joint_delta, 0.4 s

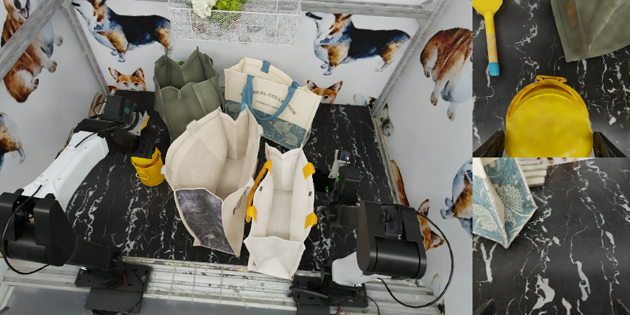R joints -5 84 19 37 -4 5, 365 -323 69, 88 0 -47, -6 -99 -11, 94. L joints -4 79 66 -47 1 0, 341 273 166, 48 -5 -88, -9 -100 1, 70. Camera -166 -35 884, 57 2 -82, 6 -100 2

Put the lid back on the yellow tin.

L502508458550501502495
